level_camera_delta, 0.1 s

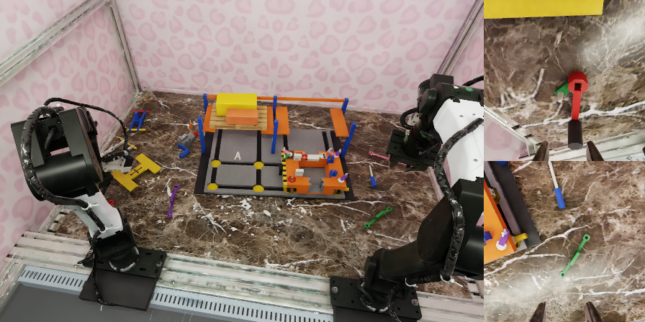R 387 538 479, 9 96 27, 91 3 -41, 30. L -405 675 492, -15 98 -13, 75 3 -66, 30. Camera 746, 0 74 67, 100 0 0

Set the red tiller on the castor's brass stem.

R499497499512482497502 L502502492496501499501
